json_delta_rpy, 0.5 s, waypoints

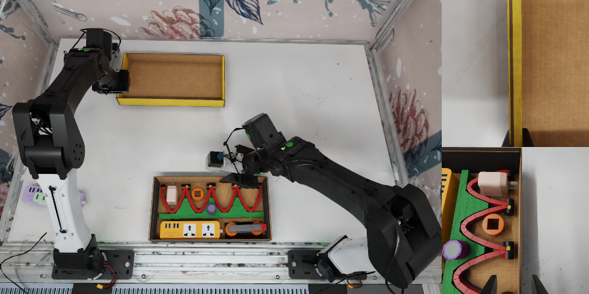R 221 -30 92, -3 66 -75, 100 3 -1, 31. L 520 296 42, 32 0 -95, 0 -100 0, 8. Camera -12 -4 847, 38 -2 -92, 0 -100 2

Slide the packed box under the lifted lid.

{"right": {"position": {"x": 6.7, "y": 2.5, "z": 0.9}, "rotation": {"roll": 1.7, "pitch": -0.3, "yaw": -0.9}}, "left": {"position": {"x": 0.9, "y": -1.0, "z": 3.3}, "rotation": {"roll": -0.3, "pitch": -0.9, "yaw": -0.1}, "grip": 0.00}}
